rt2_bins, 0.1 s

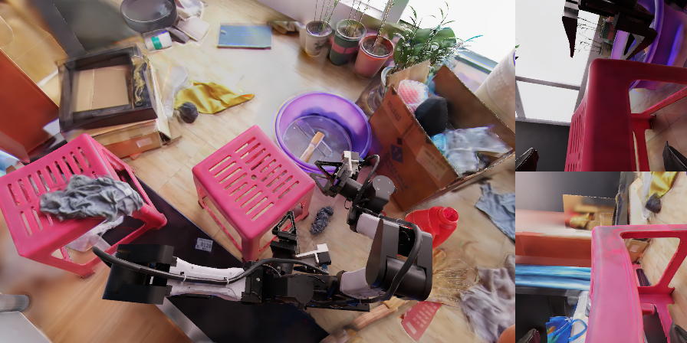R 338 -154 284, 50 87 -1, 7 -6 -100, 92. L 162 -79 297, 96 -23 -14, -19 -22 -96, 92. Camera -25 16 1001, 43 1 -90, 7 -100 2

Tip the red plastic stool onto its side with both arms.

0 131 131 127 129 129 130 0 128 129 127 129 126 126 0
